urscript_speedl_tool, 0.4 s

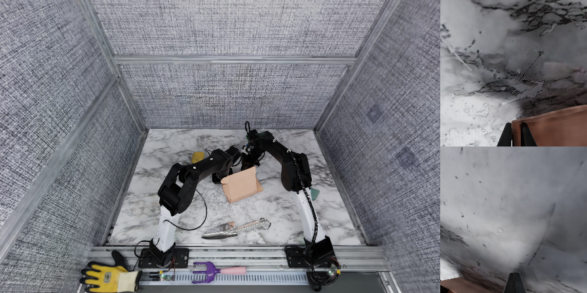R 124 867 551, -44 88 -17, 89 45 3, 0. L 9 846 461, -1 99 13, 99 0 11, 9. Camera 881, 0 77 64, 100 0 0

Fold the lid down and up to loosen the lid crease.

speedl(in_tool([-0.001, 0.001, 0.001, 0.01, -0.01, 0.00]), a=5) # right
rq_move(255) # right
speedl(in_tool([0.015, -0.004, 0.004, -0.02, 0.00, 0.10]), a=5) # left
rq_move(232) # left
